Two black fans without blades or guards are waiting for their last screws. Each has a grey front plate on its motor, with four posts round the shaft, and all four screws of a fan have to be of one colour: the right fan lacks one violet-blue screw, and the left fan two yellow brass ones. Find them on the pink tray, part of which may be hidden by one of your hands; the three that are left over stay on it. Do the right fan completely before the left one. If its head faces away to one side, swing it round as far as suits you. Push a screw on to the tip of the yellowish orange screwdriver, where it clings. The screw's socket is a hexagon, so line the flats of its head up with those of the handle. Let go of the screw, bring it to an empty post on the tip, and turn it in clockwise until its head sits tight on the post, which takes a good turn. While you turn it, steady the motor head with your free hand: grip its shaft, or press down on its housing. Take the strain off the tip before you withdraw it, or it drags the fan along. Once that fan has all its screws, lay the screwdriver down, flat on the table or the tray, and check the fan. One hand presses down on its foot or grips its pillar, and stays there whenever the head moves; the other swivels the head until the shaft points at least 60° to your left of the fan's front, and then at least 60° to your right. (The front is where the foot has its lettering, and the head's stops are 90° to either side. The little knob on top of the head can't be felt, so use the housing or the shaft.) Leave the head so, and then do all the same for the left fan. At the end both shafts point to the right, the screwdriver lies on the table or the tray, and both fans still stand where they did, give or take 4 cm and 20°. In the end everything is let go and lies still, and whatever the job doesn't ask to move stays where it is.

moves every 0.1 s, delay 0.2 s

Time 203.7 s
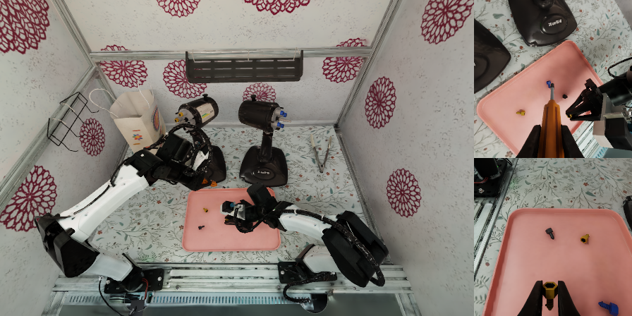C553 R487704334416554503503499600014 L474668351553582521572470438020

R494469510503490531490 L501511461494516510490
R495467504505487529490 L498508472495512508490
R498467497506485527490 L496505482497507505490
R502470492507483524490 L496504487497505504490
R505480489504485518490 L497504489498504503490
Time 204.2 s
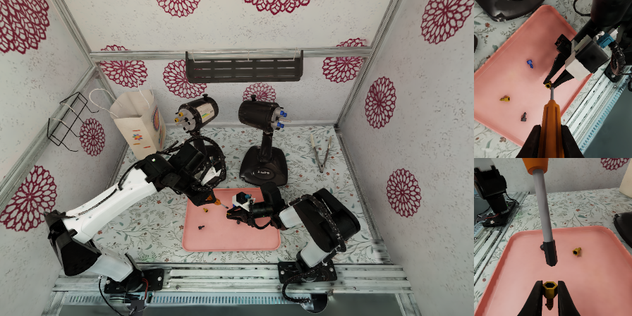C553 R488703339403525497499509600014 L478671338546588506562473426020

R507486489502487513490 L497504489498504503490
R505489491502491509490 L497503489498503503490
R504490494502494506490 L497503490498503503490
R503491497502496504490 L497503491498503502490
R503493499502498502490 L497502495
